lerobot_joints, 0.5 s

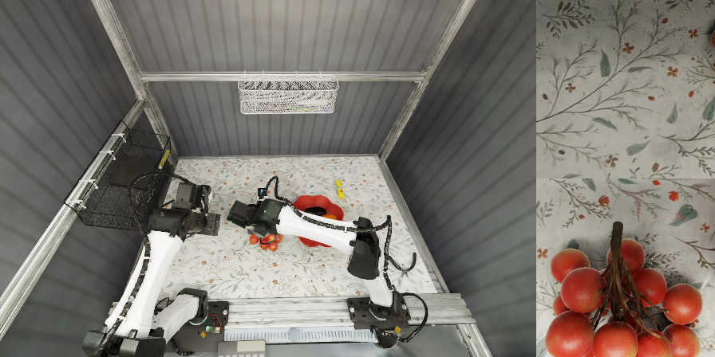R joints 67 121 114 -69 32 62, 262 81 165, 56 -1 -83, 0 -100 2, 36. L joints -9 59 64 -67 -1 0, 234 270 212, 45 -7 -89, -15 -99 -1, 67. Camera -126 70 876, 64 -1 -77, -2 -100 0
{"right_j1.pos": 66.6, "right_j2.pos": 121.0, "right_j3.pos": 114.0, "right_j4.pos": -68.8, "right_j5.pos": 31.8, "right_j6.pos": 62.4, "right_grip.pos": 38, "left_j1.pos": -9.1, "left_j2.pos": 58.9, "left_j3.pos": 64.1, "left_j4.pos": -67.4, "left_j5.pos": -0.7, "left_j6.pos": 0.0, "left_grip.pos": 69}

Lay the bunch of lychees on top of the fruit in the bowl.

{"right_j1.pos": 62.4, "right_j2.pos": 125.1, "right_j3.pos": 113.6, "right_j4.pos": -61.2, "right_j5.pos": 30.2, "right_j6.pos": 57.0, "right_grip.pos": 37, "left_j1.pos": -9.1, "left_j2.pos": 58.9, "left_j3.pos": 64.1, "left_j4.pos": -67.4, "left_j5.pos": -0.7, "left_j6.pos": 0.0, "left_grip.pos": 70}
